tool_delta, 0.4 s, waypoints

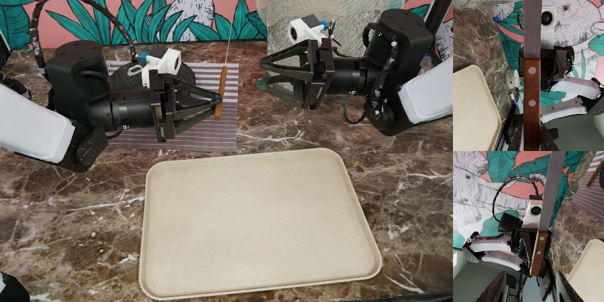R 59 335 448, -100 -3 2, -2 96 27, 46. L -23 357 406, 99 5 16, 8 -97 -21, 14. Camera 551, 0 75 66, 100 1 0

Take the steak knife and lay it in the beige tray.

R499502505502500503499 L501510501496507503486
